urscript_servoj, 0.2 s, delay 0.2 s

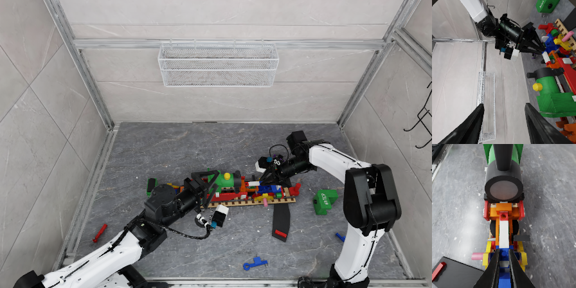R joints 11 111 77 -50 -45 -80, 349 -118 107, -5 71 -70, 100 7 0, 14. L joints -39 55 25 23 8 90, 258 63 262, 67 -74 -10, -9 6 -99, 61. Camera -120 65 888, 64 -1 -77, 0 -100 1
servoj([0.1940, 1.9343, 1.3501, -0.8691, -0.7819, -1.4029]) # right
rq_move(218) # right
servoj([-0.6801, 0.9569, 0.4439, 0.4054, 0.1432, 1.5728]) # left
rq_move(91) # left

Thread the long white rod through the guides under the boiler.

servoj([0.2325, 1.9331, 1.3527, -0.8263, -0.7714, -1.3441]) # right
rq_move(233) # right
rq_move(90) # left
